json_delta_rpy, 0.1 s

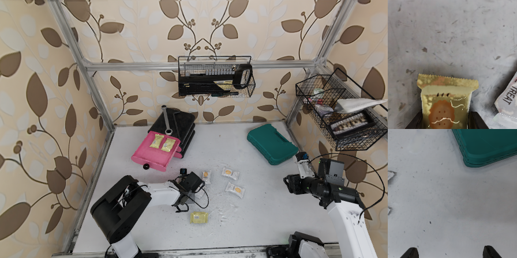R 235 -339 180, 64 5 -76, 8 -100 0, 55. L 261 110 14, 42 -2 -91, -4 -100 0, 38. Camera -127 76 870, 69 -2 -72, -4 -100 0

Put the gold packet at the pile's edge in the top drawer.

{"right": {"grip": 0.62}, "left": {"grip": 0.38}}
